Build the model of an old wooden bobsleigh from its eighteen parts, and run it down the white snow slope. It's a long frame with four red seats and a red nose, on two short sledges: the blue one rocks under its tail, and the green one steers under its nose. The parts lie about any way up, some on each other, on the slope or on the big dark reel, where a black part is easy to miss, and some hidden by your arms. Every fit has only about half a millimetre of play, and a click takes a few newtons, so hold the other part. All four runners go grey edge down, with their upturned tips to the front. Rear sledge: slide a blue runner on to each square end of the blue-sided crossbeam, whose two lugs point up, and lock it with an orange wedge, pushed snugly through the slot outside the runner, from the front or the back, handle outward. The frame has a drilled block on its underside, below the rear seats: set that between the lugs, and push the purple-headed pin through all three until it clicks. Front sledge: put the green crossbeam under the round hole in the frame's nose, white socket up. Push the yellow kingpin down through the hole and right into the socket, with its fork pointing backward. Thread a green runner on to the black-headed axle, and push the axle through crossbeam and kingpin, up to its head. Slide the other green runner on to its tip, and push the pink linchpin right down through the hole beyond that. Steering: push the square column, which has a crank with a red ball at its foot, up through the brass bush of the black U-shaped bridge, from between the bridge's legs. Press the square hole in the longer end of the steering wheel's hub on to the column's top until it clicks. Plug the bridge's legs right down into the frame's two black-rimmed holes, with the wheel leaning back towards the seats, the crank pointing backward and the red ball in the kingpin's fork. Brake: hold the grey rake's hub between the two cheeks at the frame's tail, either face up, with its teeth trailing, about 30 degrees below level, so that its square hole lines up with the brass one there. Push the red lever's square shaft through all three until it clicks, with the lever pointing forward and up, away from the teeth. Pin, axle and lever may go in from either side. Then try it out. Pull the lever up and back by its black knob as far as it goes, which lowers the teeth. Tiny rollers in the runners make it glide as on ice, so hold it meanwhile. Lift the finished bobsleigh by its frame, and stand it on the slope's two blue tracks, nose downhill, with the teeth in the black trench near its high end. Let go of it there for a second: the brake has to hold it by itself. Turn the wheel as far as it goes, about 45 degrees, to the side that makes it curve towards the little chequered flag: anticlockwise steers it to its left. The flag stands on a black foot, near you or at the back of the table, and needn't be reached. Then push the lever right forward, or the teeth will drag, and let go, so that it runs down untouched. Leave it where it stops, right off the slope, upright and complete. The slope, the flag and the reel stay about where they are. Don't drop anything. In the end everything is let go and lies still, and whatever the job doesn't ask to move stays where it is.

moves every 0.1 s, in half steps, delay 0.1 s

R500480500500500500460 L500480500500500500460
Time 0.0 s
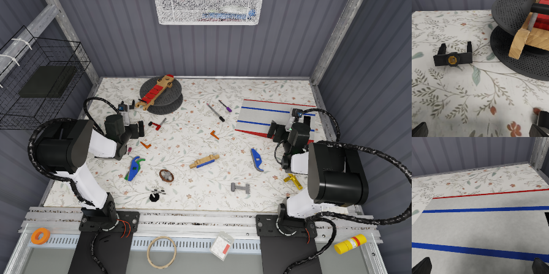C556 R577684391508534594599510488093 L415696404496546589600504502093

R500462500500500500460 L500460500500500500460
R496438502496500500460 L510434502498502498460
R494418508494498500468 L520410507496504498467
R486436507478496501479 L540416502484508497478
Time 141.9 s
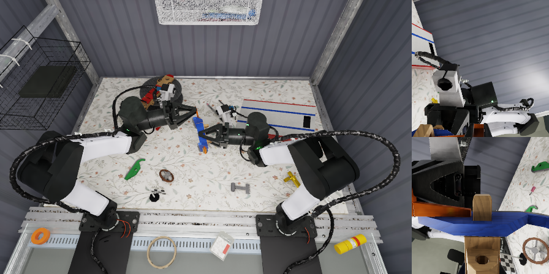C556 R491657358400500507502595530022 L491639371598491520497404471009

hold
hold
hold
hold
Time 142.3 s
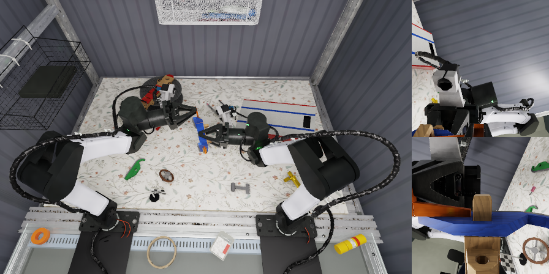C556 R491657358400500507502595530022 L491639371598491520497404471009

hold
hold
L502500502
L502500504
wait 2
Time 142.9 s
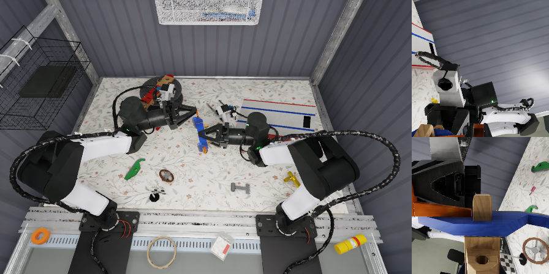C556 R491657358400500507502595530022 L491639371598491520497404472009

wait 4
L500496502
L500496502
L500496502
L500496502
L502496500
L500496502
L500496500
L500496500
hold
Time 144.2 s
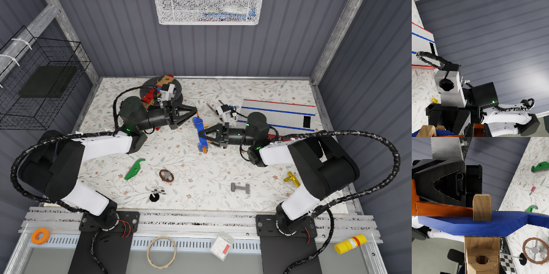C556 R491657358400500507502595530022 L491640372598492520497404472009

hold
hold
hold
hold
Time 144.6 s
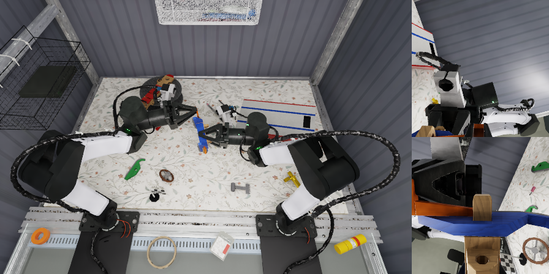C556 R491657358400500507502595530022 L491640372598491520497404472009

hold
hold
hold
L500498500
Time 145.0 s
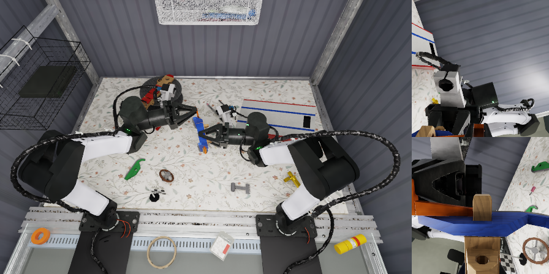C556 R491657358400500507502595530022 L491640372598491520497404472009

L500500500
hold
L500502500
L502504502
L502506502
L502506502
L502508502
L502508502
L502508502
L500506502
L500506502
L500504500
hold
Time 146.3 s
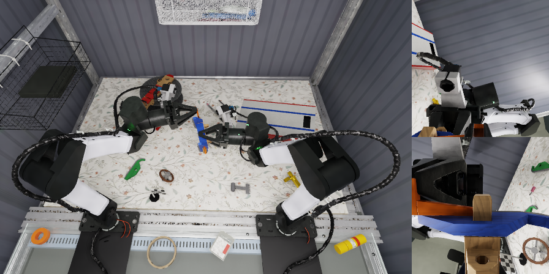C556 R491657359400500507502595530022 L491640372598491520497404472009

hold
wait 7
L500510502
L500518504
L500524506
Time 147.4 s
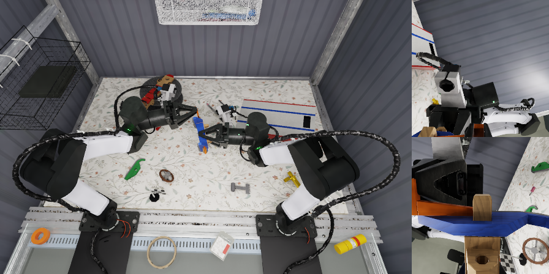C556 R491657359400500507502595530022 L491640372598491519497404471009

L500528506
L500530504
L500528502
L500524502
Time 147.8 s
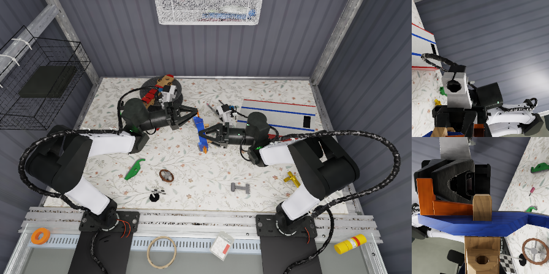C556 R491657359400500508502595530022 L491643373598491519497405470009

L500518500
L500512500
L500514500
L500518502
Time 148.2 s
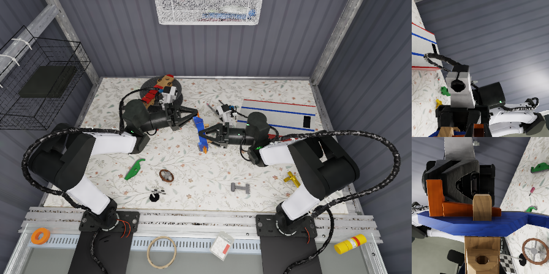C556 R491657359400500508502595530022 L491644373598490519496405470009

L500520502
L500522502
L500520502
L500518502
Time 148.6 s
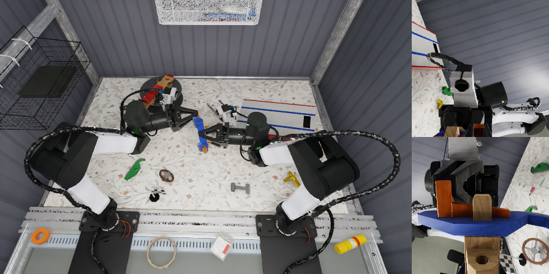C556 R491657359400500507502595530022 L491646374598491519497405470009

L500512502
L500512502
L500512502
L500510502
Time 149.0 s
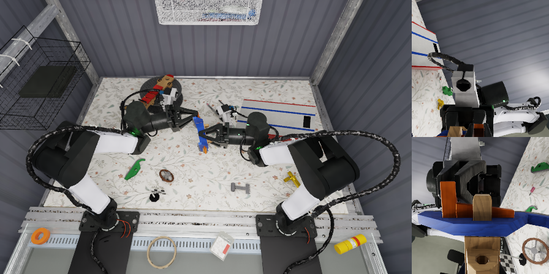C556 R491657359400500507502595530022 L491646374598490519496405470009

L500512502
L500512502
L500510502
L500510502
L500508502
L500508502
L500508502
L500508502
L500506502
L500506502
L500506502
L500506500
L500504500
L500504502
R500496498
R500496498
R500496498 L502504500
R500496498 L504504500
R500496500 L502504500498498500492
R500496498 L502504502
R500496498 L500506502
R500496498 L500506504496496500492
R500496498 L500506504
R500496498 L500506502
